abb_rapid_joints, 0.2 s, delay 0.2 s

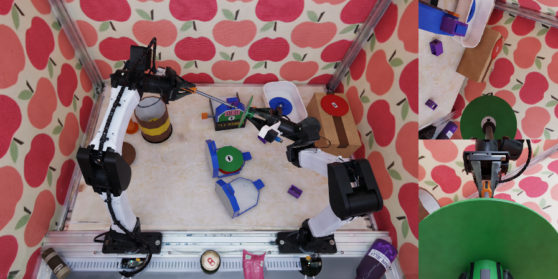R joints 10 93 42 71 -58 -43, 357 -96 296, 34 92 17, 41 -31 86, 26. L joints -9 108 114 -53 53 -66, 434 102 332, 28 -85 -44, 41 -31 86, 20. Camera -141 50 963, 51 -1 -86, 0 -100 1
T_ROB_R: MoveAbsJ [9.8,92.6,42.2,71.3,-58.5,-42.6], vmax, fine, tool0;
T_ROB_R: g_MoveTo 25.5;
T_ROB_L: MoveAbsJ [-8.5,107.9,113.7,-52.8,53.0,-66.2], vmax, fine, tool0;
T_ROB_L: g_MoveTo 19.7;

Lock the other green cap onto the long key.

T_ROB_R: MoveAbsJ [10.3,92.7,42.5,70.0,-57.1,-43.4], vmax, fine, tool0;
T_ROB_R: g_MoveTo 0.0;
T_ROB_L: MoveAbsJ [-8.5,108.1,113.6,-52.8,52.8,-66.1], vmax, fine, tool0;
T_ROB_L: g_MoveTo 0.0;
